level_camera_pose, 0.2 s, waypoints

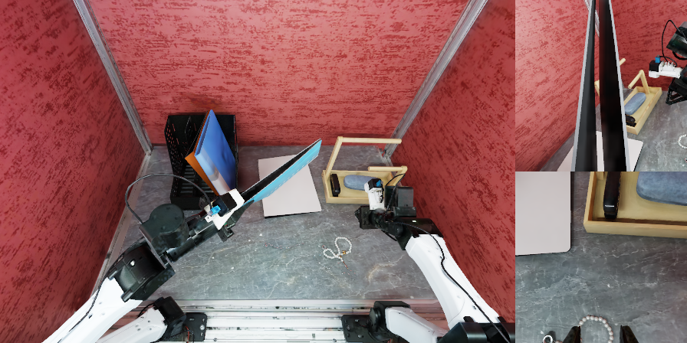R 356 725 415, -11 78 62, 99 7 9, 27. L -20 486 311, 77 4 64, 59 35 -73, 21. Camera 895, 1 78 63, 100 -2 0
R589681354489578562599507509027 L495622328577504564559535427021

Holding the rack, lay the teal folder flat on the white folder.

R592675354489573568599500516026 L502622333580494560552556436000
